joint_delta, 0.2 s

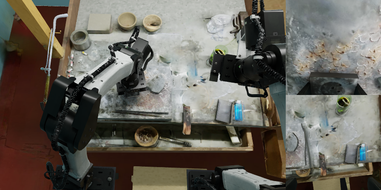R joints 6 80 91 -80 3 13, 290 -207 273, 36 -1 -93, -12 -99 -4, 94. L joints -25 112 78 -57 0 -37, 320 80 50, -1 0 -100, 21 -98 0, 55. Camera 20 26 804, 35 2 -94, 3 -100 0

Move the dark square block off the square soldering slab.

R565544491514537643500 L502495489501500510479
